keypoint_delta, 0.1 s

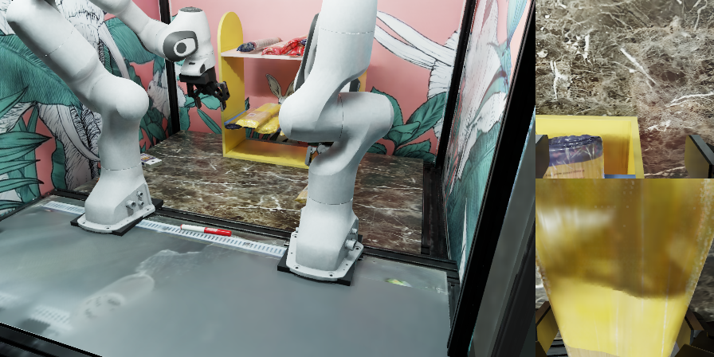R 174 507 1120, -17 86 -47, 90 -5 -43, 73. L -194 359 1394, 10 96 26, -94 0 34, 85. Camera 598, 0 41 91, 100 0 0

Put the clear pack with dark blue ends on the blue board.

R502490501526498494449503519
